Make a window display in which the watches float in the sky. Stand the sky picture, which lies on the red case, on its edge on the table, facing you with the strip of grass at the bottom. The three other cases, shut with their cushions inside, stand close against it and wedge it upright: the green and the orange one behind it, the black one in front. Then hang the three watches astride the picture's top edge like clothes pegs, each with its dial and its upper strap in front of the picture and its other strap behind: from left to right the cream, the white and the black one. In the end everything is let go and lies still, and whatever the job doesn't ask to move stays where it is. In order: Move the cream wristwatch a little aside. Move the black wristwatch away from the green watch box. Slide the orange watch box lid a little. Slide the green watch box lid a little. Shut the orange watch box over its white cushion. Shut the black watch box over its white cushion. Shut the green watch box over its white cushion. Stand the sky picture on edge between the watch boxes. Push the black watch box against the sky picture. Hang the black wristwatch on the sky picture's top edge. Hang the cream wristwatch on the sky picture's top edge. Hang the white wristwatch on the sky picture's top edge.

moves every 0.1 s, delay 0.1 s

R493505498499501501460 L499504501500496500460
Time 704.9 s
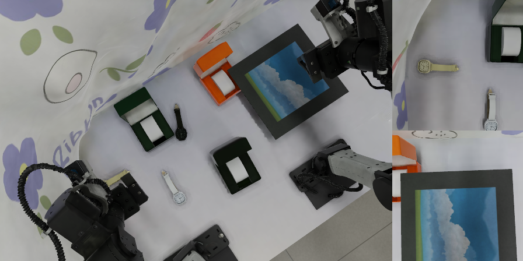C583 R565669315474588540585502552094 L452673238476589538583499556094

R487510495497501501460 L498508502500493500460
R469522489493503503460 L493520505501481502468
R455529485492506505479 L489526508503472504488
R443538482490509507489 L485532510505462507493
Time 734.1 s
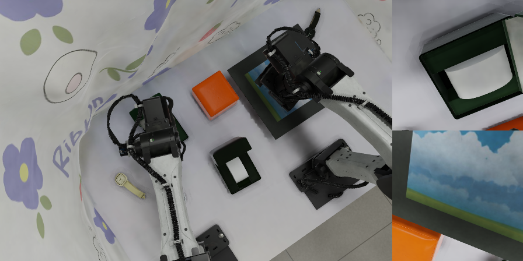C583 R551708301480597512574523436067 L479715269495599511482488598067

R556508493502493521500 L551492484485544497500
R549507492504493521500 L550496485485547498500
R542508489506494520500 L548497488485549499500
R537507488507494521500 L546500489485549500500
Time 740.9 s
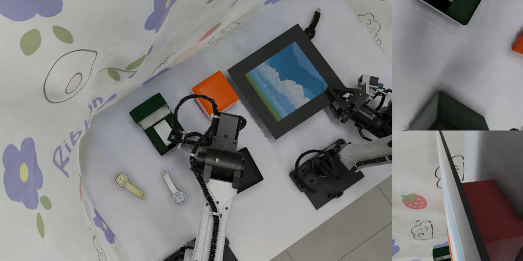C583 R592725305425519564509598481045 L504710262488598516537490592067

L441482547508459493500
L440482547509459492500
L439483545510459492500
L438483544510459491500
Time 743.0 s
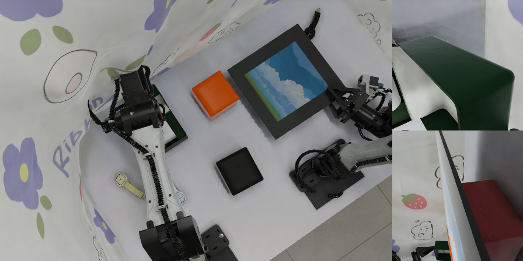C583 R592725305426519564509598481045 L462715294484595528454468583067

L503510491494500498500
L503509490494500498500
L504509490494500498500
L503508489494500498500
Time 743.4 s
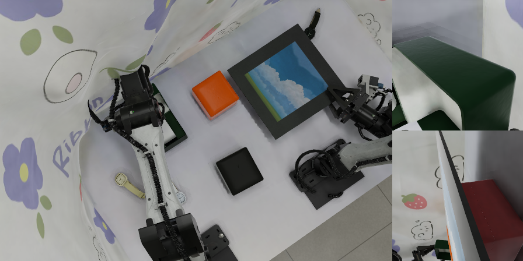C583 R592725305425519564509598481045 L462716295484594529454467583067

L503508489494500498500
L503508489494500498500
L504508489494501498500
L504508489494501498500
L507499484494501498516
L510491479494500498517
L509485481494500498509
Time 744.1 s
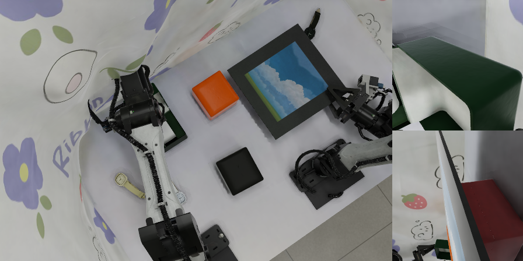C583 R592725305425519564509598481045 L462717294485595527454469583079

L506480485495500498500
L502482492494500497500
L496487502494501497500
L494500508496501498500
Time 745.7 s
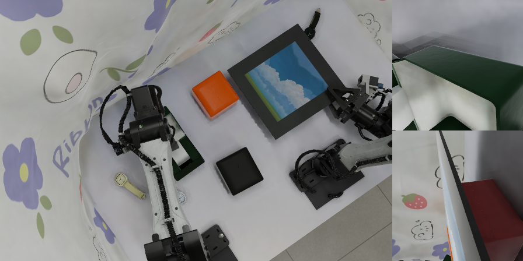C583 R592725305425519564509598481045 L472721274493599509456489589084

L519486472498515498500
L517491476499515498500
L515496479500515499500
L515507479499514499500
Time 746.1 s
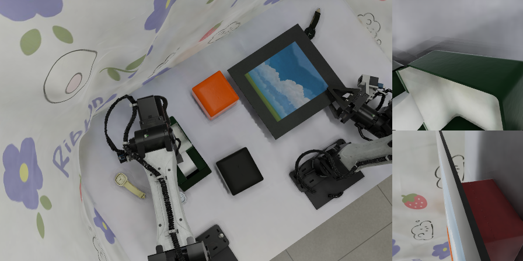C583 R592725305425519564509598481045 L476721266497600504465495594084

L515518479496514498500
L514523481495512498500
L514527482493510497500
L516524479491509496500
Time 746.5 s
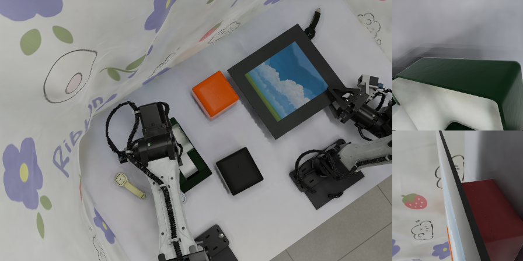C583 R592725305425519564509598481045 L476723266493599511471488595084

L518520476490508495500
L512507485494506496500
L504491503503504499500
L500486509506504501500
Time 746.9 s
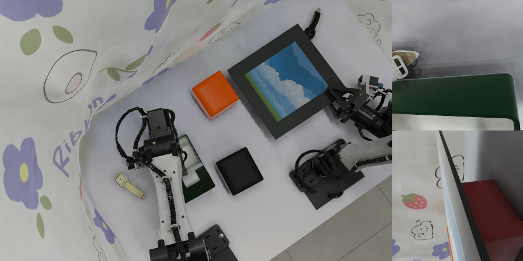C583 R592725305425519564509598481045 L481733258500600497474503597084

L500485509506504501500
L499482509506504501500
L499480509506504501500
L499470510507504502500
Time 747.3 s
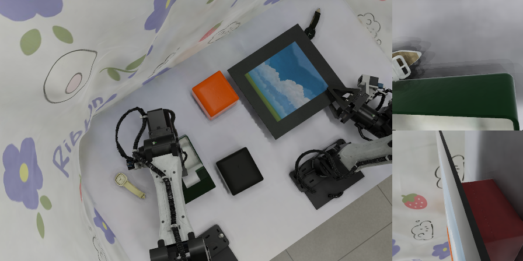C583 R592725305425519564509598481045 L481733257500600496475504597084

L498460512507503502500
L498449513508503502500
L498442515510503502500
L498446514510503503500
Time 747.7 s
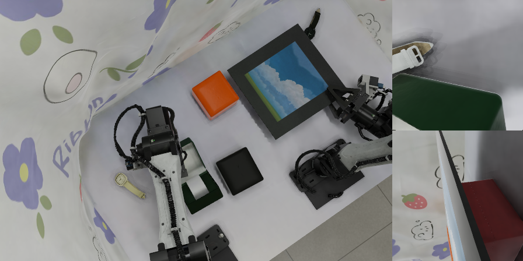C583 R592725305425519564509598481045 L481725257502600493475508597084

L498452511510503503500
L498462510510503503500
L497469511511503503500
L497473513512503504500
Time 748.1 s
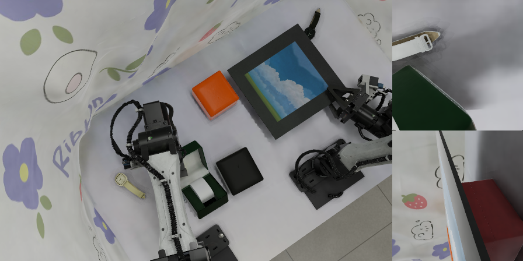C583 R592725305425519564509598481045 L482720256503600491475510596084

L496474515513503504500
L496474517514503504500
L496474517514503504500
L496477515513503504500
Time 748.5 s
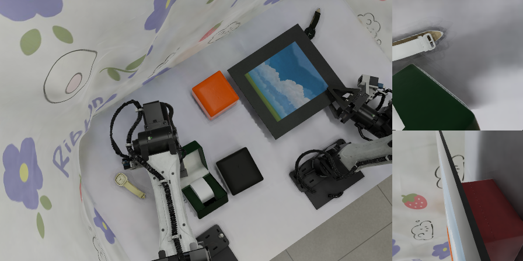C583 R592725305425519564509598481045 L482719257503600491476509597084

L497482512510502503500
L497491509507501502500
L498498507503501502500
L498502505
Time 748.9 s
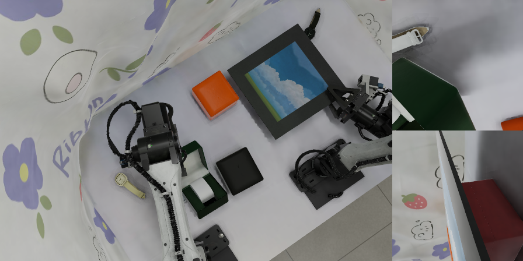C583 R592725305425519564509598481045 L481713259501600500478500597084

L498502504
L497502503
L498502501
L498501500
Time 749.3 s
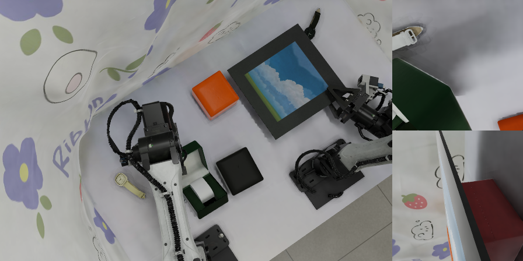C583 R592725305425519564509598481045 L481713260500600502478498598084

L499501499
L499502499
hold
hold
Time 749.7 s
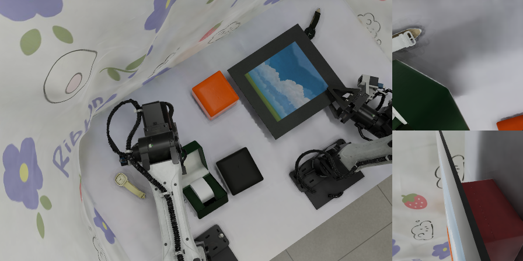C583 R592725305425519564509598481045 L481713260499600502478498598084

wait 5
L509498500496491499500
L517494501493483499500
L526497502489474498500
L531503498485468498500
L522516491481472496500
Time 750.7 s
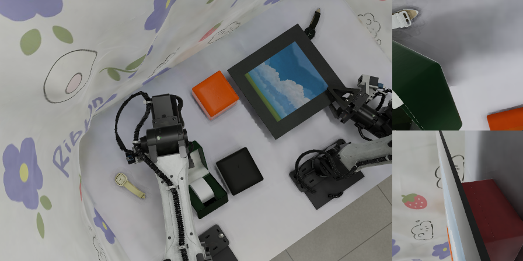C583 R592725305425519564509598481045 L486712264499600500467500594084

L511523488479479494500
L505527486478485492500
L504528486478488490500
L506524484480490489500
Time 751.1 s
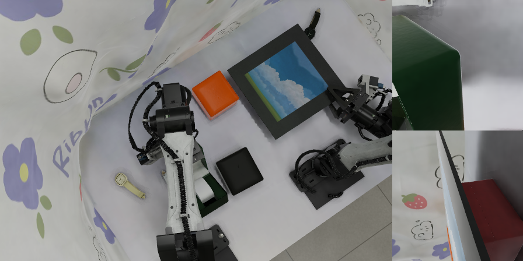C583 R592725305425519564509598481045 L489720264503599484453516587084

L508520483481491489500
L509513484484493490500
L509508484486493492500
L508502486489494493500
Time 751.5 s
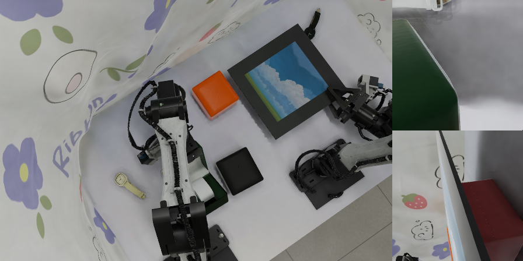C583 R592725305425519564509598481045 L489728262510595471450530581084

L507499486491495494500
L506497487491495495500
L506498487491495496500
L506498487491496496500
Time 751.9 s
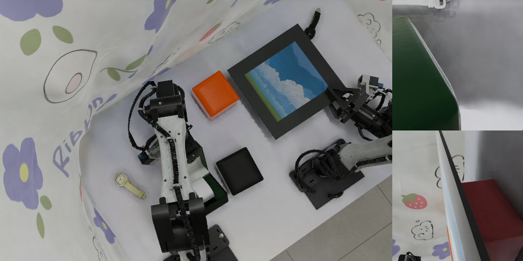C583 R592725305425519564509598481045 L489728262512595471450531581084

L506498487491496496500
L505498488492496496500
L504497490494497498500
L502497493496498499500
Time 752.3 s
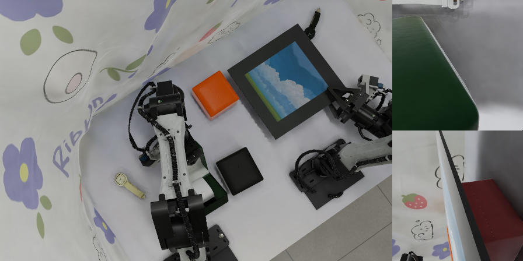C583 R592725305425519564509598481045 L490728260516593466449537577084

L501498496
hold
hold
hold
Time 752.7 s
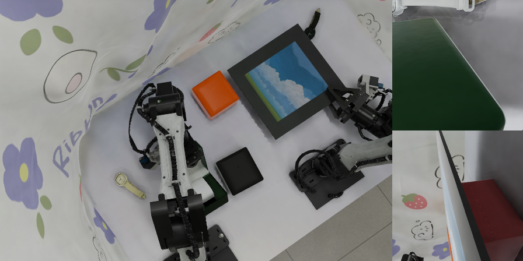C583 R592725305425519564509598481045 L491727259516592464448539576084

hold
L500501501501500500492
L500501501501500500492
L500501501501500500484
L500501501501500500484
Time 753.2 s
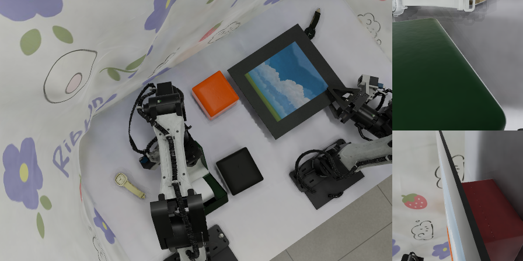C583 R592725305425519564509598481045 L491727259516592464448539576072

L500501501501500500484
L500501501501500500484
L500501501501500500484
L500501501501500500484
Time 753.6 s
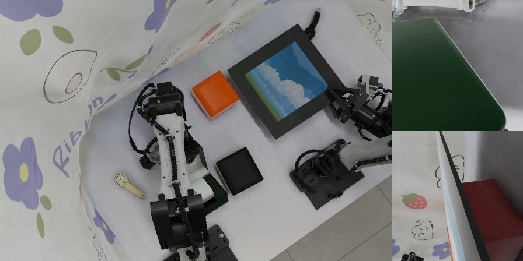C583 R592725305425519564509598481045 L491727259516592464448539576050

L500501501501500500484
L500501501501500500484
L500501501501500500484
L500501501501500500492
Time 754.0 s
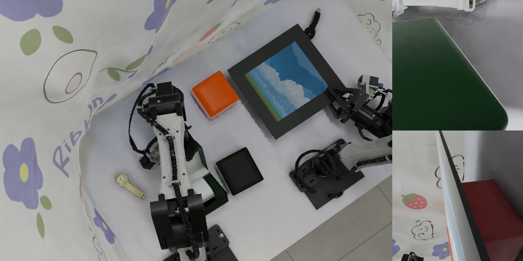C583 R592725305425519564509598481045 L491727259516592464448539576038

L500501501501500500492
L499492502505500501492
L498484503509500503490
L495474508516500505490
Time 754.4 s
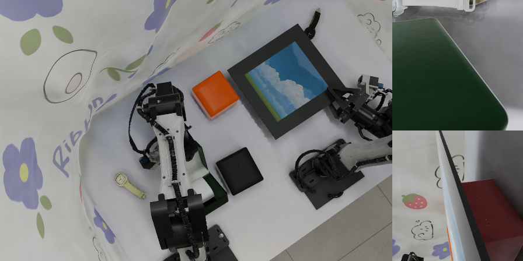C583 R592725305425519564509598481045 L491727259516592464448539576038

L492465513522500507490
L485461522526501509490
L480462526527500510490
L472467533526500511490
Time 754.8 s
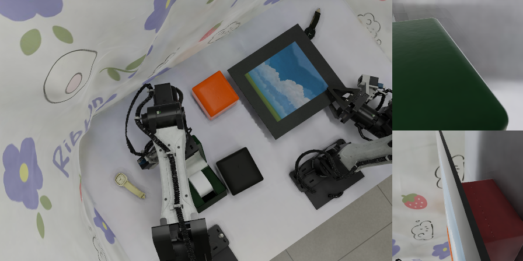C583 R592725305425519564509598481045 L489720263513598483446521582038

L467470541528501512490
L462472549529502513490
L460470556531503513490
L459470559530504513490
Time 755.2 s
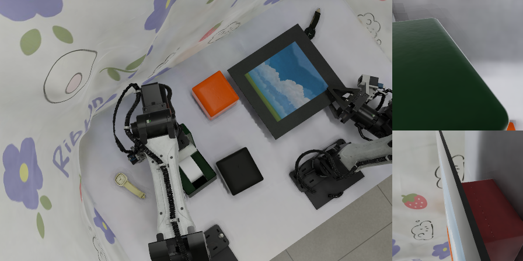C583 R592725305425519564509598481045 L480717273506600505442499582038

L459471561529504513490
L463477557525504512490
L466484554522504511490
L471491546517503510490
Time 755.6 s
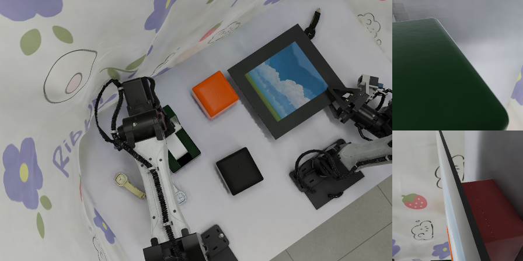C583 R592725305425519564509598481045 L472713284500597523443481580038

L475492541514503509490
L482487533512503508490
L486483528511503507490
L489482522510503507490
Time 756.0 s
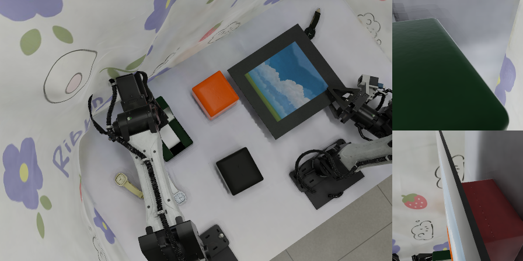C583 R592725305425519564509598481045 L467716291498596529444475579038

L490483520509503507490
L490484519508503506490
L490484518508503506490
L491486516507502506490
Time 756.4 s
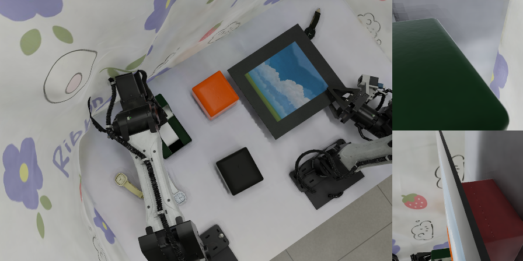C583 R592725305425519564509598481045 L467714293497595532445472579038

L493492510505501504490
L496496504502500503490
L498498502
hold
